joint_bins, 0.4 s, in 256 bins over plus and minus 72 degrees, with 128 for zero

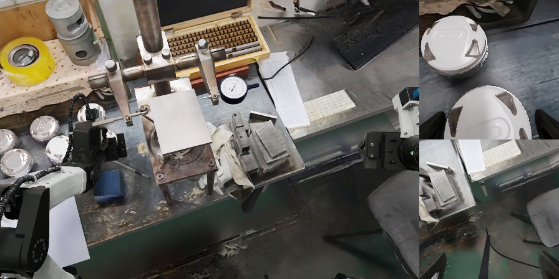R joints -14 78 98 -84 -7 -11, 279 -359 309, 45 1 -89, -2 -100 -3, 94. L joints -4 104 45 13 -7 -8, 429 299 34, 70 7 -71, 11 -99 0, 94. Camera 13 5 924, 43 -1 -91, -1 -100 1

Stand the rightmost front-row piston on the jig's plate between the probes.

128 128 128 128 128 128 255 128 128 128 128 128 128 255
